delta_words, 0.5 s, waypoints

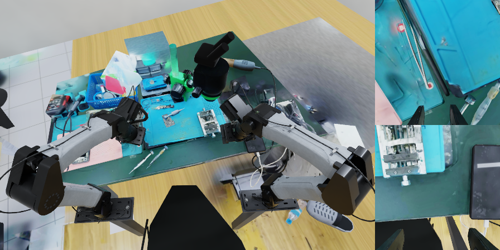R 165 708 406, -5 93 36, 99 0 14, 70. L -214 758 422, 8 95 30, 98 -2 -21, 29. Camera 837, -1 84 54, 100 1 0

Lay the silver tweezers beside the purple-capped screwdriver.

R open 1 L left 14 down 7 away 36 tipaway 1 ccw 16 tipleft 1 open 1
